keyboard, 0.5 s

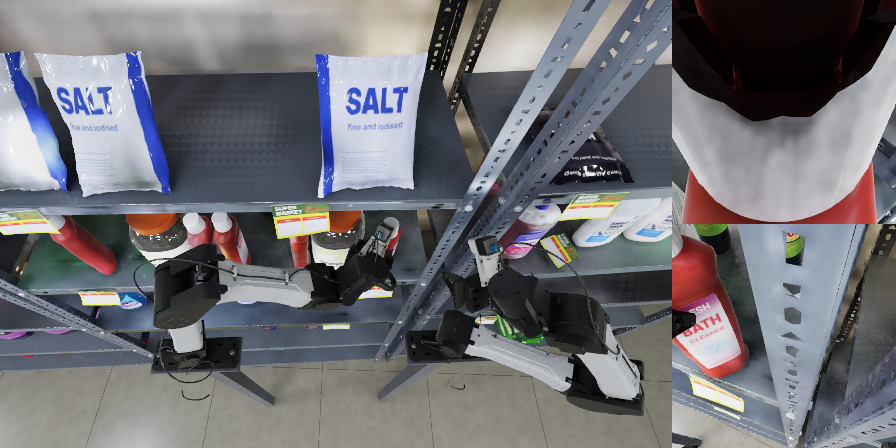R 280 695 308, -33 56 76, 92 2 39, 80. L 123 761 393, 51 40 76, 83 1 -56, 44. Camera 1302, 1 86 52, 100 -2 0

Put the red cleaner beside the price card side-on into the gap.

R> x1 L> r33 w2 i1 q1 l4 x44
